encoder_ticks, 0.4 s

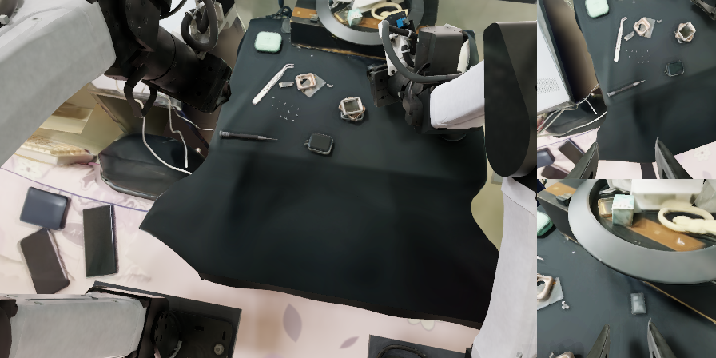R joints 9 140 70 30 -16 -11, 528 -68 48, 68 39 -62, 47 -88 -3, 31. L joints 1 87 63 -46 8 20, 336 185 232, 34 -13 -93, -34 -94 1, 49. Camera 60 6 681, 32 15 -94, 18 -98 -9
2152,3646,2841,2392,1869,1924,31,2060,3040,2760,1525,2144,2273,49

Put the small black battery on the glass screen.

2132,3676,2871,2406,1810,1883,31,2060,3040,2760,1525,2144,2273,49
